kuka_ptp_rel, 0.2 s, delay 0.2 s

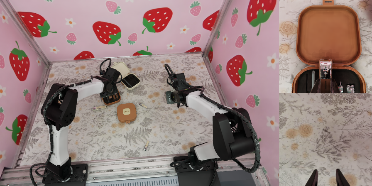R joints 13 80 45 -24 4 6, 331 -243 92, 52 5 -85, 9 -100 0, 30. L joints -30 123 84 -30 -21 -43, 440 120 33, 48 14 -87, 29 -96 0, 17. Camera -136 -45 849, 56 -2 -83, -7 -100 -2

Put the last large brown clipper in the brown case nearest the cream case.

R: GRIP(29.8)
L: PTP_REL {A1 -0.35, A2 -0.48, A3 -0.80, A4 0.19, A5 -0.10, A6 -0.40}
L: GRIP(12.4)
